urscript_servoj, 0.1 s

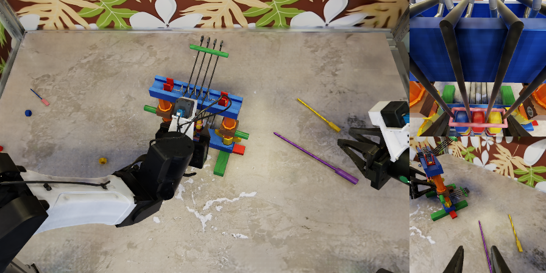R joints -23 55 32 -21 -56 -38, 277 -266 185, 69 60 -41, 65 -76 -1, 31. L joints -49 100 39 37 -30 -13, 352 30 106, 88 -28 -38, -30 -96 1, 56. Camera -6 -5 720, 48 1 -88, 1 -100 -1
servoj([-0.4022, 0.9520, 0.5623, -0.3672, -0.9704, -0.6674]) # right
rq_move(171) # right
servoj([-0.8505, 1.7494, 0.6761, 0.6436, -0.5164, -0.2276]) # left
rq_move(101) # left

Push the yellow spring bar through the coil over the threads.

servoj([-0.4031, 0.9668, 0.5690, -0.3814, -0.9728, -0.6796]) # right
rq_move(169) # right
servoj([-0.8554, 1.7424, 0.6733, 0.6364, -0.5199, -0.2223]) # left
rq_move(99) # left
